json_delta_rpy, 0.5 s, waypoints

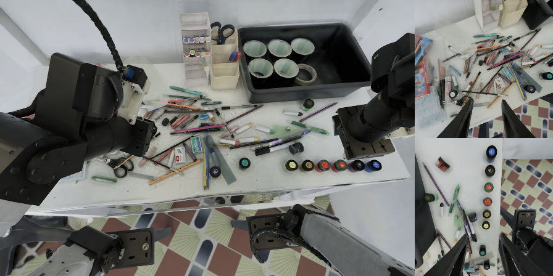R 174 -339 169, 1 -23 -97, -100 3 -1, 55. L 245 108 188, 51 -23 -83, -41 -91 0, 46. Camera 47 -2 564, 39 -7 -92, -10 -99 3

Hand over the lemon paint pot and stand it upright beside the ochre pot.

{"right": {"position": {"x": -0.9, "y": -3.8, "z": 5.6}, "rotation": {"roll": -1.6, "pitch": 0.6, "yaw": 0.7}, "grip": 0.60}, "left": {"position": {"x": 0.1, "y": 0.2, "z": -0.1}, "grip": 0.51}}
